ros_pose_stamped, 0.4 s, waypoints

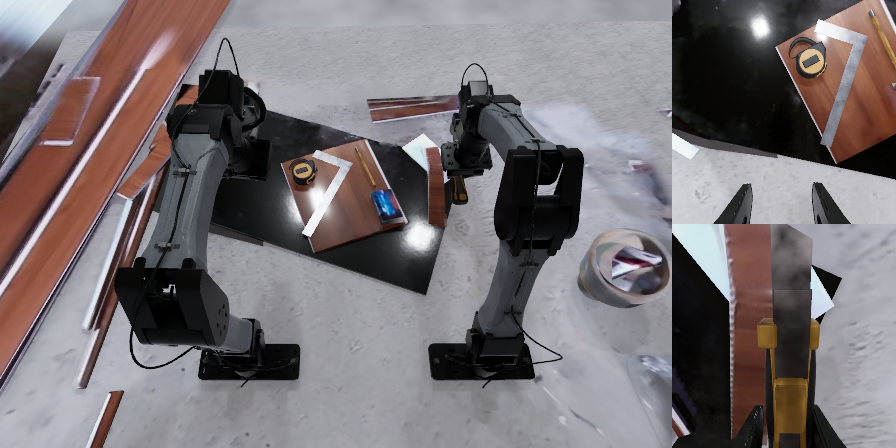R 412 -225 81, 15 1 -99, 3 -100 0, 30. L 318 212 236, 40 -6 -91, -13 -99 1, 41. Camera -165 38 874, 49 2 -87, 0 -100 -2
right_pose: {position: {x: 0.4118, y: -0.2252, z: 0.0812}, orientation: {x: -0.997, y: -0.013, z: -0.075, w: 0.002}}
right_gripper: {position: 0.0304}
left_pose: {position: {x: 0.3184, y: 0.2117, z: 0.2359}, orientation: {x: 0.977, y: -0.061, z: 0.205, w: 0.020}}
left_gripper: {position: 0.0408}

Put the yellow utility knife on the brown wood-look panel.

right_pose: {position: {x: 0.3731, y: -0.0676, z: 0.0951}, orientation: {x: -0.995, y: 0.059, z: -0.083, w: -0.016}}
right_gripper: {position: 0.0160}
left_pose: {position: {x: 0.3184, y: 0.2117, z: 0.2360}, orientation: {x: 0.977, y: -0.061, z: 0.205, w: 0.019}}
left_gripper: {position: 0.0421}
